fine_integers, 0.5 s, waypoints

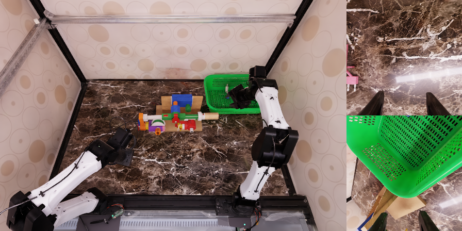R 459 -296 181, 38 34 -86, -71 -49 -51, 38. L 196 209 101, 29 -2 -96, -21 -98 -5, 52. Camera -89 -15 912, 53 0 -85, 0 -100 0
45894,-29576,18107,-23372,11956,-2593,3824,19581,20877,10064,-30746,3318,-4584,5196

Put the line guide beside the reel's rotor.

52543,-30026,18028,-24653,9395,-6487,3840,19431,26666,9042,-31313,4101,-442,5196
